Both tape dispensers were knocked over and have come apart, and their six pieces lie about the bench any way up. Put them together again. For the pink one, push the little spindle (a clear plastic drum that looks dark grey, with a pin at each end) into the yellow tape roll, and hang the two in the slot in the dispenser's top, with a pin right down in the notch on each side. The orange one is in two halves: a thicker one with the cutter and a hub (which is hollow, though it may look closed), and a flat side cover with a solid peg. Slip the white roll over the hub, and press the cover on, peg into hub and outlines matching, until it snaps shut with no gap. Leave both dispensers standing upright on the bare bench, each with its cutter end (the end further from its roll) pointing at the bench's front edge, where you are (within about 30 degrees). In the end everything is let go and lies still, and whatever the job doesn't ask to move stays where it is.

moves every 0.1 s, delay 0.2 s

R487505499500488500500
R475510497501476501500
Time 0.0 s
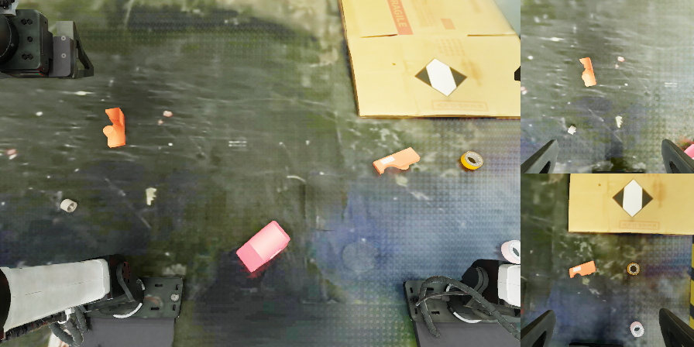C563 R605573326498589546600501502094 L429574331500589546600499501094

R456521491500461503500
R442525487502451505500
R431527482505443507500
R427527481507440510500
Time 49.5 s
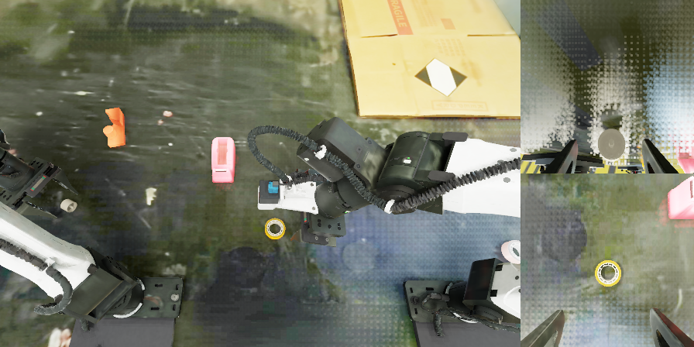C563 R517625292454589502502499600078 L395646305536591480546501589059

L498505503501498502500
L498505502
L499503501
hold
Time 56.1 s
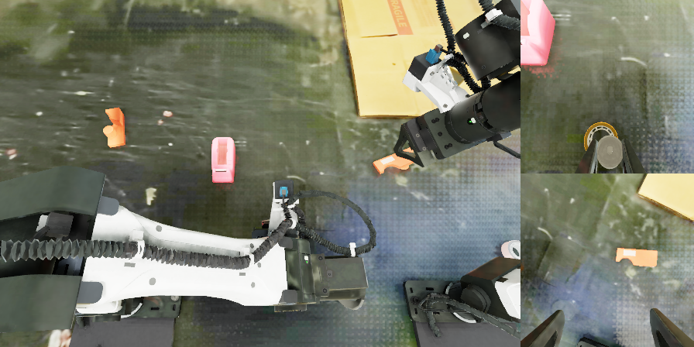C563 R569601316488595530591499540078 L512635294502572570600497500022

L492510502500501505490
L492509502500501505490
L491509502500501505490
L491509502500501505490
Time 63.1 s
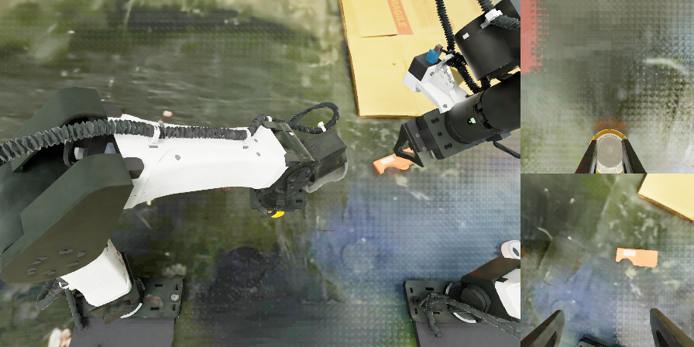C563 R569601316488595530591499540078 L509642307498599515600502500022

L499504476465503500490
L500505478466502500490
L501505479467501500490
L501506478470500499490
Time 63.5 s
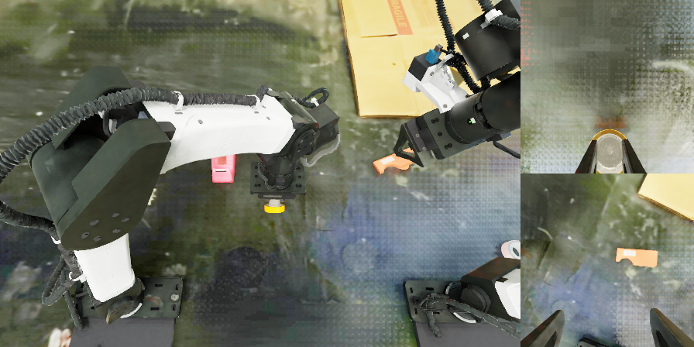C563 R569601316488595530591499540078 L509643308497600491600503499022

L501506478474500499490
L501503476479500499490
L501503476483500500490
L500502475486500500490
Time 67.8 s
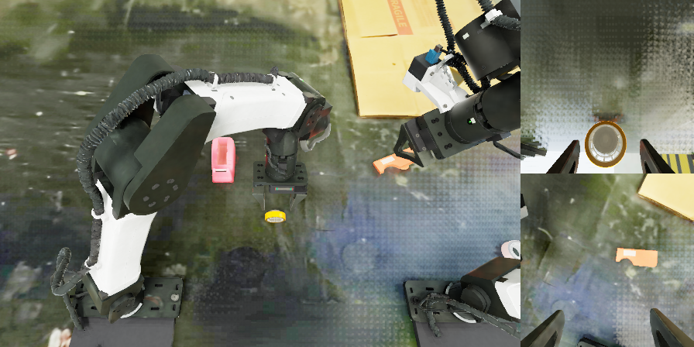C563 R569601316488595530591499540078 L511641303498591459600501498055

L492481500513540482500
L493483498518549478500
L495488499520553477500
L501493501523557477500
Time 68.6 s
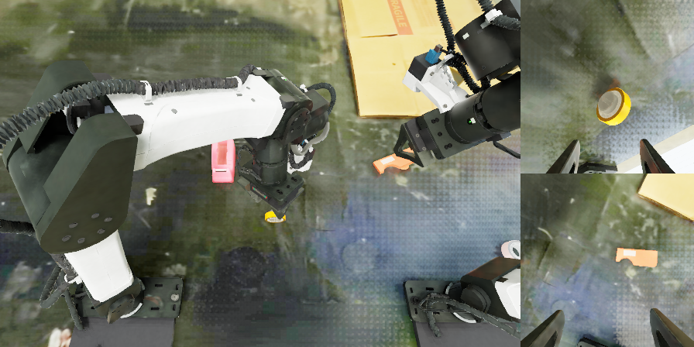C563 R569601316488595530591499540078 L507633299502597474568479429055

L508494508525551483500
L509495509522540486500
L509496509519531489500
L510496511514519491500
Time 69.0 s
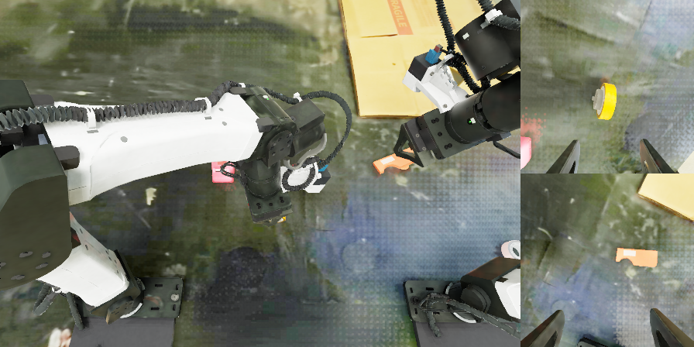C563 R569601316488595530591499540078 L506632297508599488521486403055

L510496510511512493500
L509496510509507494500
L508496509508504494500
L508496508508503494500
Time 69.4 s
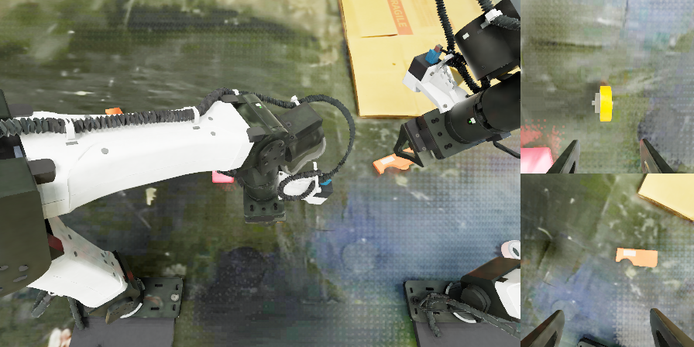C563 R569601316488595530591499540078 L507632297511599493502492400055

L508496508507503495500
L507496507506502495500
L506498506504501496500
L503499503503500498500
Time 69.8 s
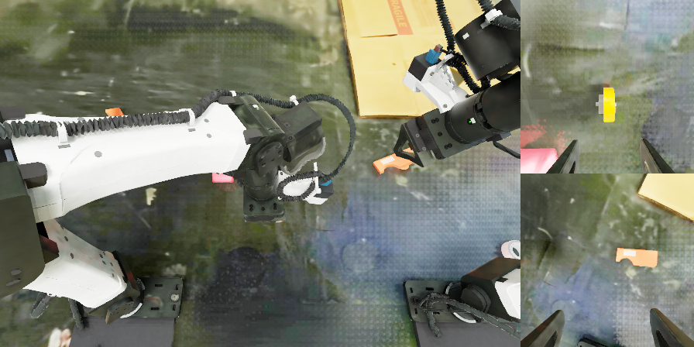C563 R569601316488595530591499540078 L507631298513599496500496400055

L502500501
hold
hold
hold
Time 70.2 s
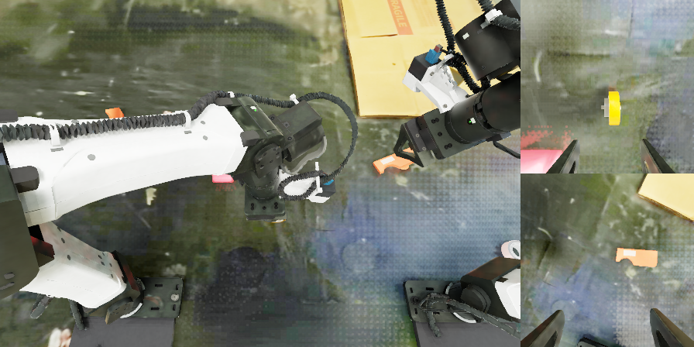C563 R569601316488595530591499540078 L508631299516599499498499400055

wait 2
L503507500500499499500
L507513501501498498500
L508512501
L508513502
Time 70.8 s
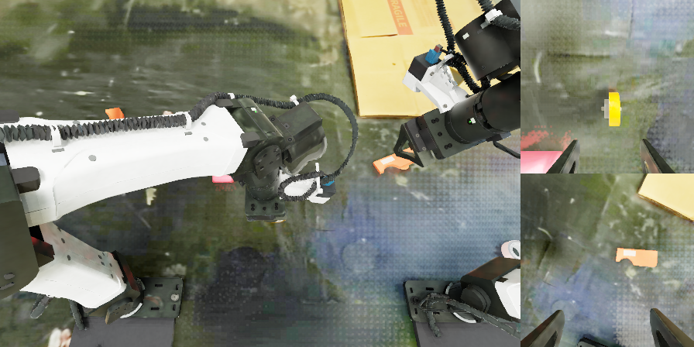C563 R569601316488595530591499540078 L509631299516599500498500400055

L507514502
L505517501
L504517500499498502500
L503517500499498503500
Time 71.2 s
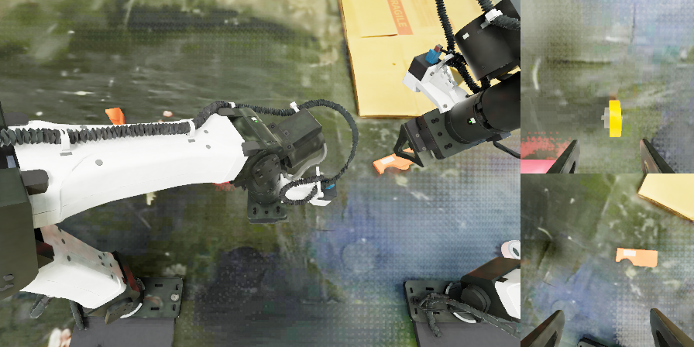C563 R569601316488595530591499540078 L510634299519598501498502400055

L501518499498498503500
L500518499498498503500
L499518499498498503500
L500515499498499503500
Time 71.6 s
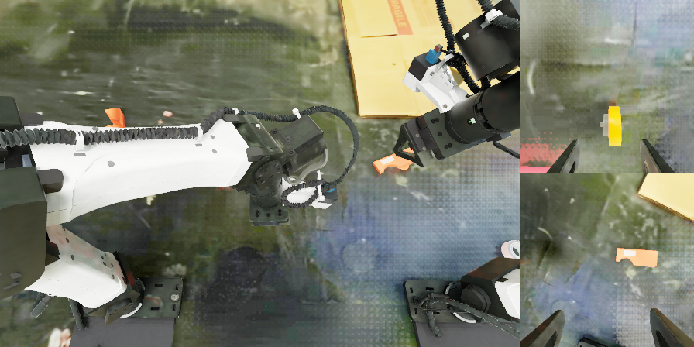C563 R569601316488595530591499540078 L511636299518598502498502400055

L500513499498499503500
L500511499498499503500
L500510500498499503500
L500509500498499502500
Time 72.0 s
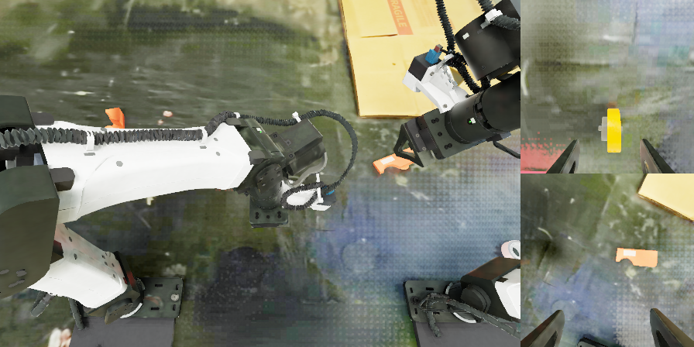C563 R569601316488595530591499540078 L511638299518598501498502400055

L500509500498498502500
L500507500
L501504500
hold
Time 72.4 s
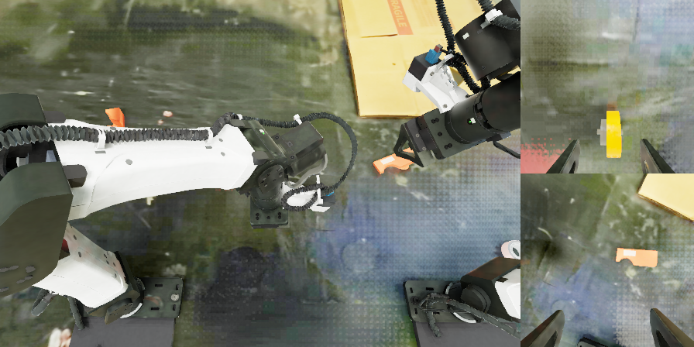C563 R569601316488595530591499540078 L510640299516599500499501400055

hold
hold
hold
L500500500500500500495
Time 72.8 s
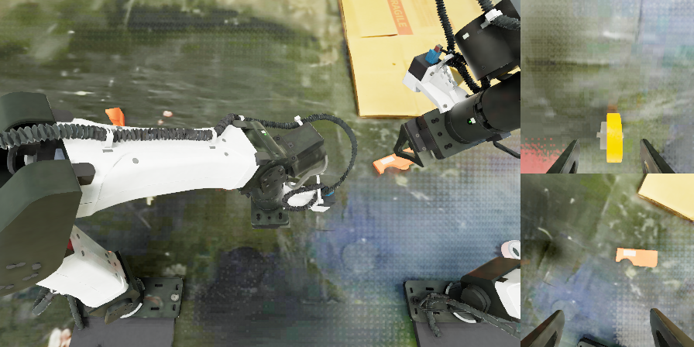C563 R569601316488595530591499540078 L511641299516599500500500400055

L500500500500501500495
L500500500500501500490
L500500500500501500490
L500499500500501500490
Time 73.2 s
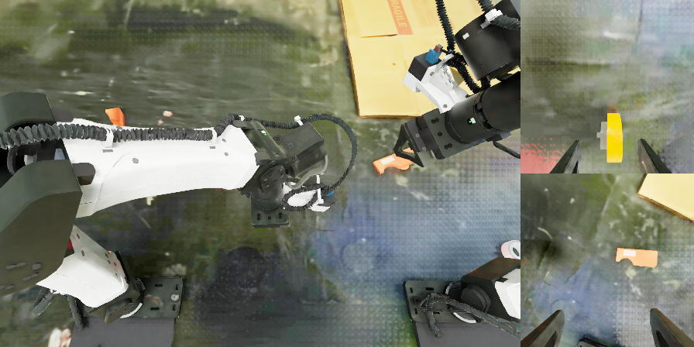C563 R569601316488595530591499540078 L511641299516599500500500400049

L500499500500501500490
L500499500500501500490
L500499500500500500490
L500499500500500500490
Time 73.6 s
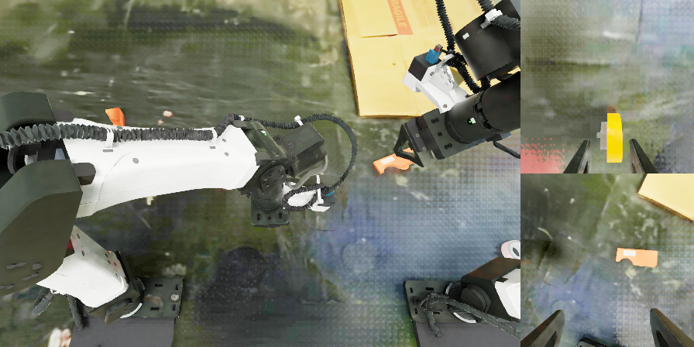C563 R569601316488595530591499540078 L511641299516599500500500400034

L500499500500500500490
L501499500500500500490
L501499500500500500490
L501499500500500500491
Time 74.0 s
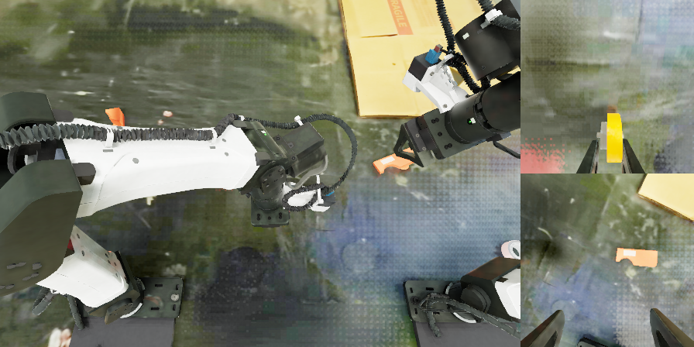C563 R569601316488595530591499540078 L511641299516599500500500400019

L501499500500500500492
L501499500500500500495
L501499500500500500495
L501500500500500500505
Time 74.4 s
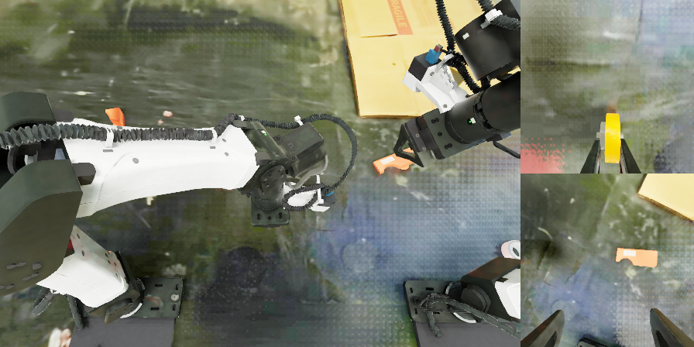C563 R569601316488595530591499540078 L511641299516599500500500400016

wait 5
L500488501
L499476502500499500500
L487462513501481504500
L471453523502463509500
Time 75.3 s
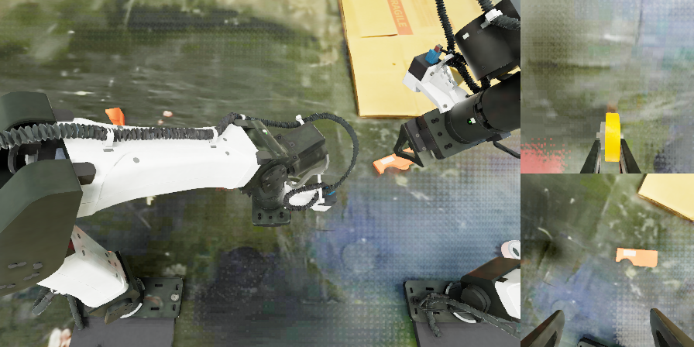C563 R569601316488595530591499540078 L511639299516599500500500400017

L456454535504444511500
L446457544507431513500
L443467547510427511500
L446474547511428510500
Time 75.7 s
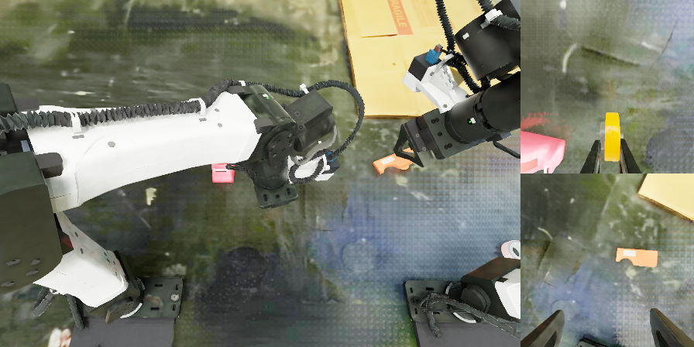C563 R569601316488595530591499540078 L509628307510599507531503405017

L449484547513431508500
L452492549514433507500
L457504545513441506500
L461509543512449505500
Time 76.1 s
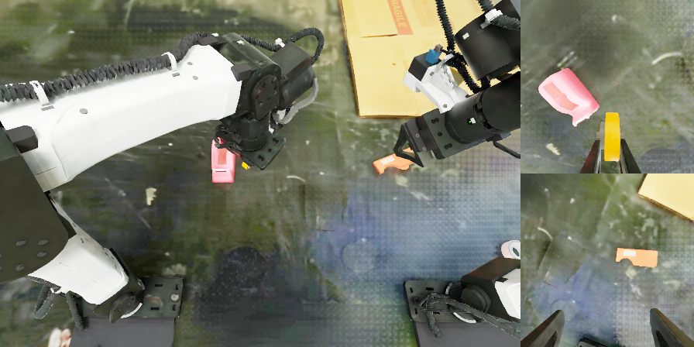C563 R569601316488595530591499540078 L496620324495598519583515447017

L469515527509464506500
L476517515506477505500
L484511507505487504500
L487508504503492503500
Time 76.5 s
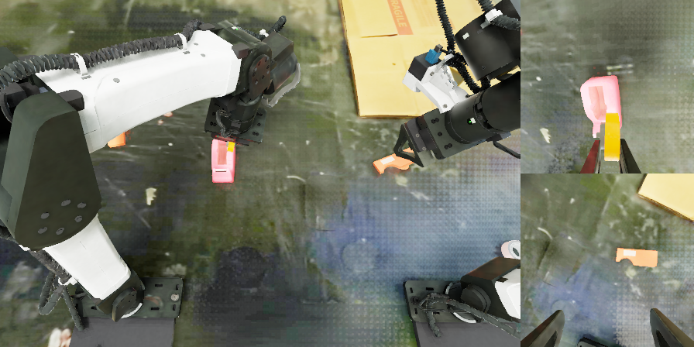C563 R569601316488595530591499540078 L486624334481596521597522490017

L489506503502494504500
L489505502502495504500
L489505502502496504500
L489503502502497503500
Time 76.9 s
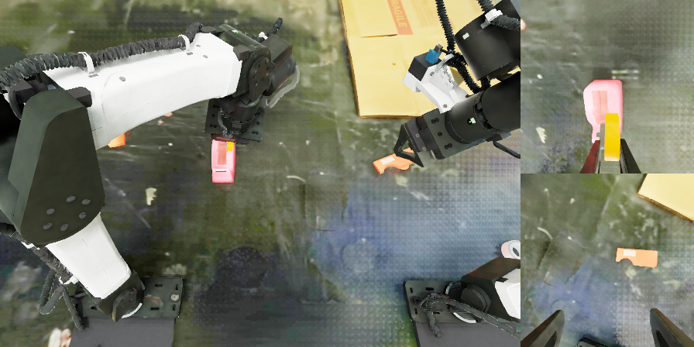C563 R569601316488595530591499540078 L486625335479595522597522496017

L490503501501497503500
L492502501501498502500
L496500501
L498500500
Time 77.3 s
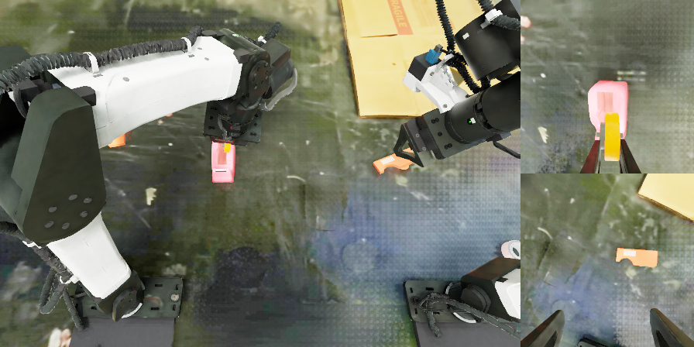C563 R569601316488595530591499540078 L484626335476595522597525499017

hold
hold
hold
L499500500500499500500
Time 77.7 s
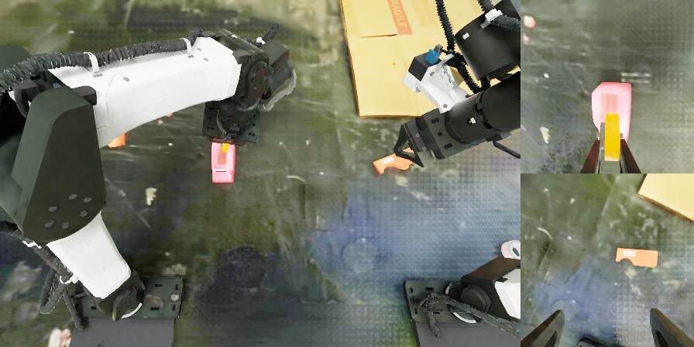C563 R569601316488595530591499540078 L483626336475594522597526500017

L497501500500498500500
L496503500499498501500
L497506500498498501500
L498508499497499502500
L499510499497500502500
L499511498496500503500
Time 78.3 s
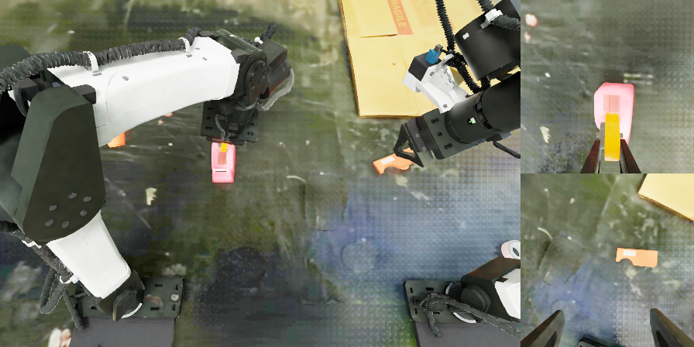C563 R569601316488595530591499540078 L482627336475594522597526501017

L499511498496500503500
L499511498496500503500
L499510498497500502500
L500509498497500502500
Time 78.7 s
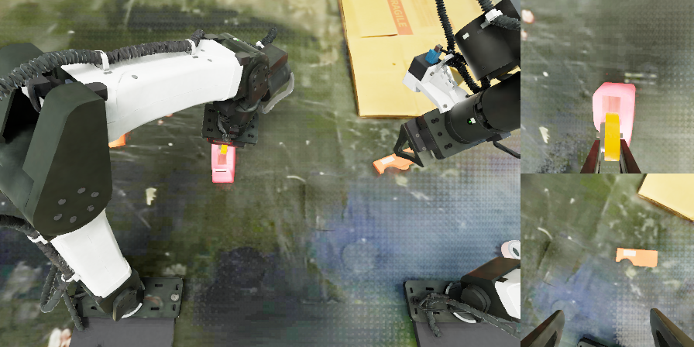C563 R569601316488595530591499540078 L482629336473594520596527501017

L499509498497500502500
L499508498497500502500
L500507498
L500505499
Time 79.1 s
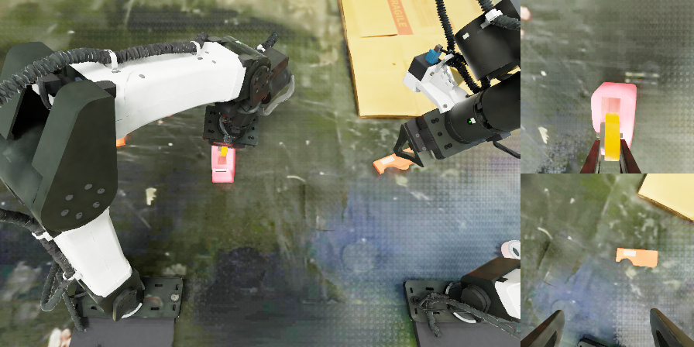C563 R569601316488595530591499540078 L482630336472594519596529501017

L500505499
L500505499
L500504499
L500503499
hold
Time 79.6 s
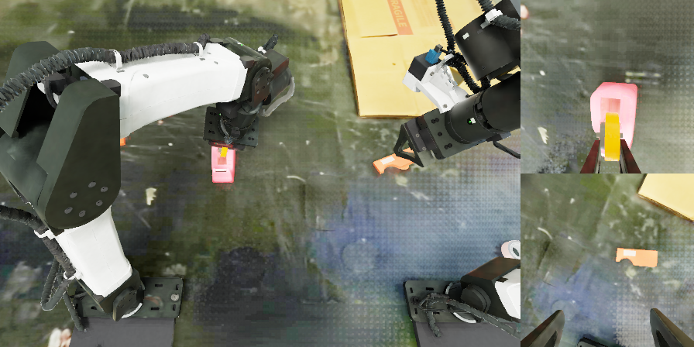C563 R569601316488595530591499540078 L482631335471594518596529500017

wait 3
L500501499
L500502499
L502502499499500499500
L505503500499501498500
L507503500500501496500
L509503501500501494500
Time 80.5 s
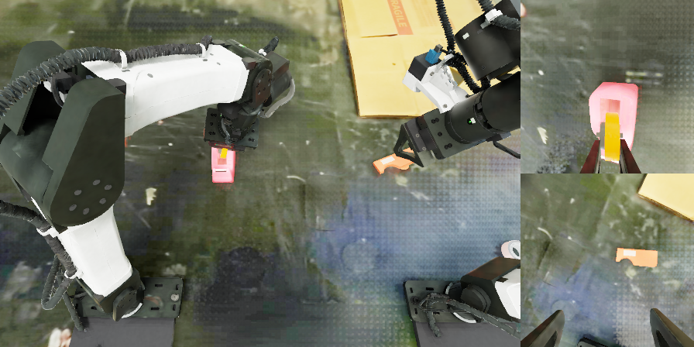C563 R569601316488595530591499540078 L481632335470594517595530500017

L510503501500502491500
L510503501500502489500
L509503500500502486500
L508500499500503484500
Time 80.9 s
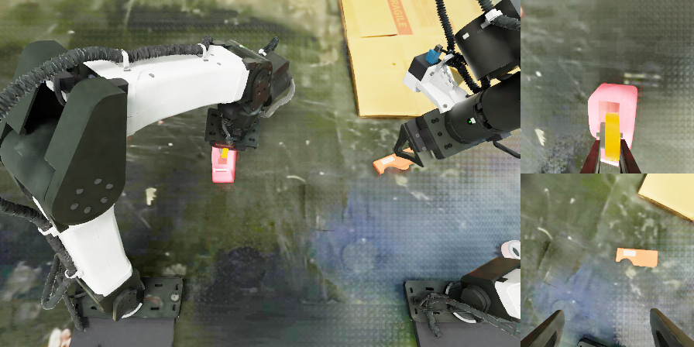C563 R569601316488595530591499540078 L482633336472594517596529501017

L508496499501504482500
L508496500501504481500
L507494500501505482500
L506494499501505482500
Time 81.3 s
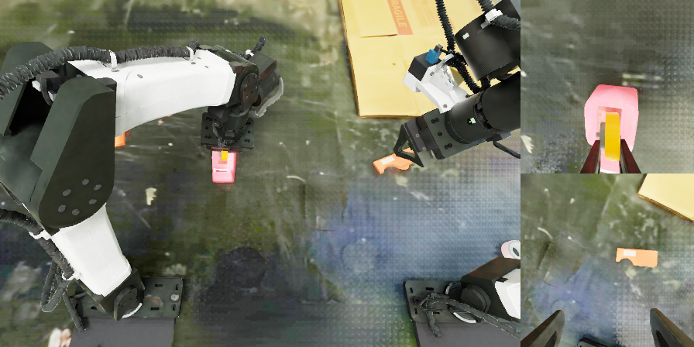C563 R569601316488595530591499540078 L481636336481597515598519502017

L502494498502504485500
L499495497501503487500
L500495497501503491500
L504494498502504493500
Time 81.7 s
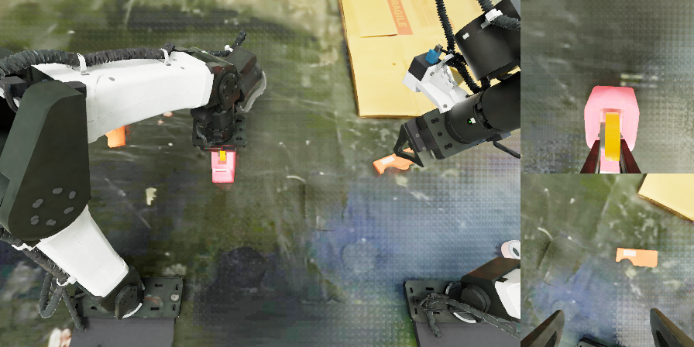C563 R569601316488595530591499540078 L480636336492599515600507503017

L507492498502505494500
L507492498502504494500
L507492499502504494500
L507492499502504494500
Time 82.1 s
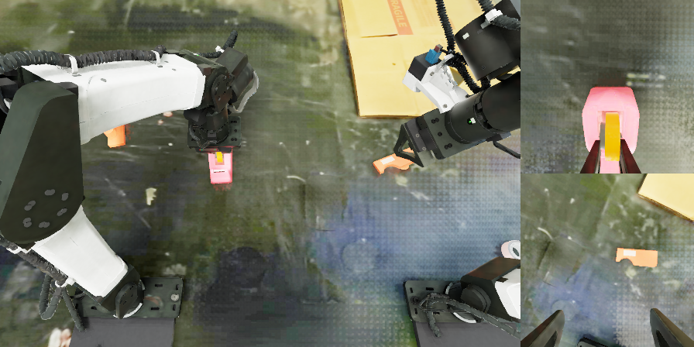C563 R569601316488595530591499540078 L478637335494599514600505504017

L506492499502504495500
L505494499501503496500
L503498500
L502500500
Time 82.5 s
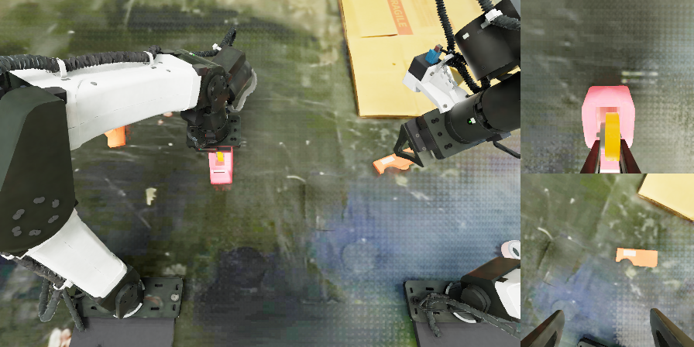C563 R569601316488595530591499540078 L479635335498599516600502501017

hold
hold
hold
L500500503501499500500
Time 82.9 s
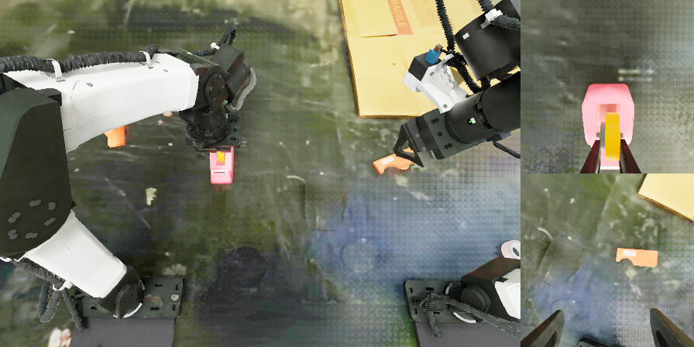C563 R569601316488595530591499540078 L480635335499599516600501500017

L499501504502498500500
L499501504
L499500504
L499500503
L499499503
L499500503
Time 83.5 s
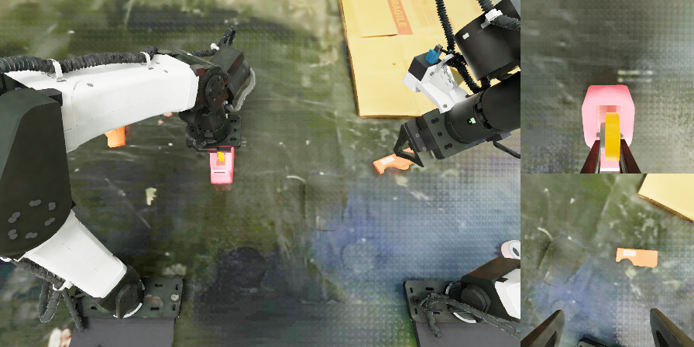C563 R569601316488595530591499540078 L480635335500599516600500500017

L499500503
L499500502500499500500
L499501501
L499503500
L499505499498499501500
L499505499
L499504499
L499504499
L499504499
L499504499
L499504499
L499504499
L499503500
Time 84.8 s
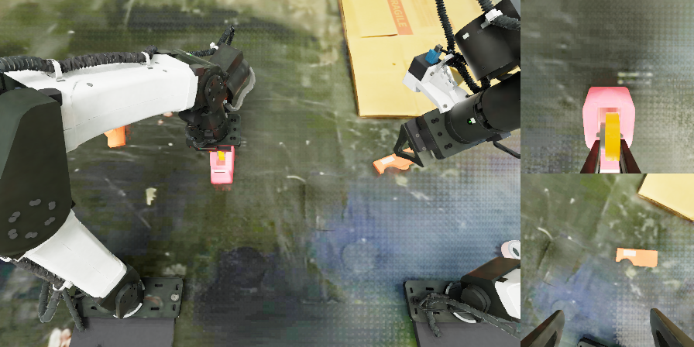C563 R569601316488595530591499540078 L480635335500599517600500501017

hold
hold
L501499501
L501499501
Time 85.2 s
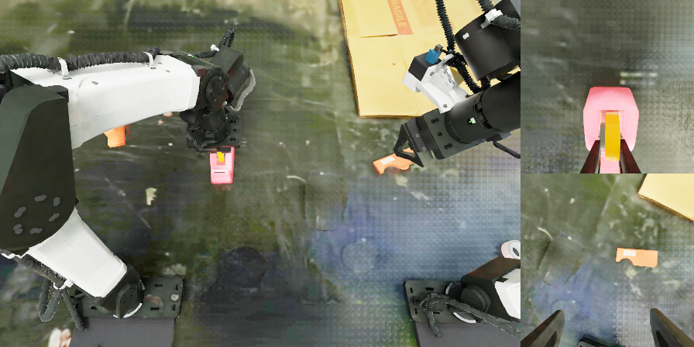C563 R569601316488595530591499540078 L479636335499599515600500501017

L501499501
L501499501
L501499501
L501499501
L501499501
hold
hold
hold
L501499500501501500514
L501499500501500500506
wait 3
